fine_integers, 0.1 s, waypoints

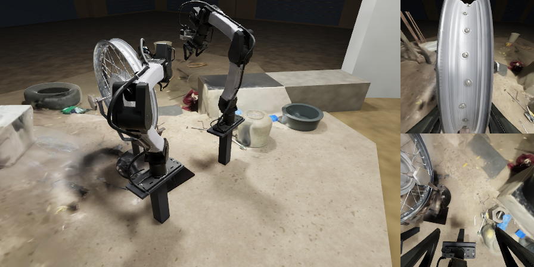R 275 -289 557, 48 2 -88, 4 -100 0, 92. L 242 79 544, 92 -14 -36, -14 -99 3, 58. Camera -580 714 904, 53 -66 -53, -78 -62 0
27474,-28864,55722,-30354,-561,-7727,9180,24156,7906,54409,25090,-1528,17082,5822

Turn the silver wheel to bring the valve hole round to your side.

27477,-28862,55729,-30352,-563,-7732,9180,30260,7211,61091,24676,-1786,17733,5413
